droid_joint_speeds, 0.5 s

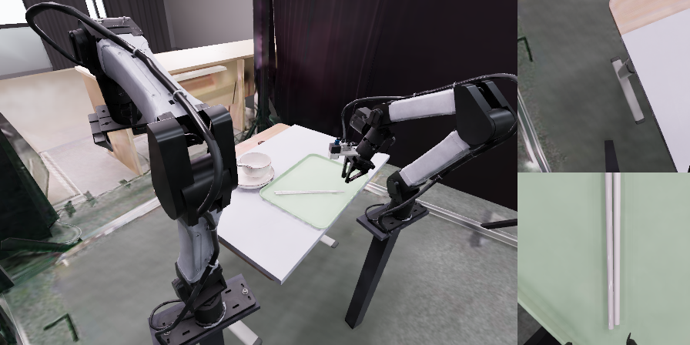R joints -5 62 34 -54 -24 -64, 174 -254 94, 16 40 -90, 89 -46 -5, 27. L joints 12 77 99 -84 8 12, 278 346 337, 47 -3 -88, -3 -100 1, 92. Camera -321 368 614, 72 -41 -56, -49 -87 0

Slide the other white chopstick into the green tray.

[-0.02, -0.01, 0.08, -0.10, -0.01, -0.03, 0.70, 0.00, 0.00, 0.00, 0.00, 0.00, 0.00, 0.00]
